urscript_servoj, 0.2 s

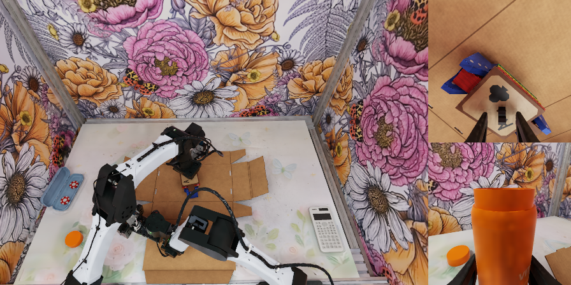R joints 67 145 76 77 0 0, 238 270 106, 38 91 15, 92 -38 1, 53. L joints -35 136 124 -72 0 0, 398 24 73, 9 -6 -99, -58 -82 0, 30. Camera -119 -69 897, 63 -1 -77, -2 -100 0
servoj([1.1765, 2.5247, 1.3342, 1.3406, 0.0010, -0.0066]) # right
rq_move(108) # right
servoj([-0.6137, 2.3677, 2.1570, -1.2542, 0.0041, 0.0015]) # left
rq_move(171) # left

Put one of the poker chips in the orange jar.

rq_move(222) # right
servoj([-0.5961, 2.3009, 2.1579, -1.2949, 0.0030, 0.0393]) # left
rq_move(170) # left
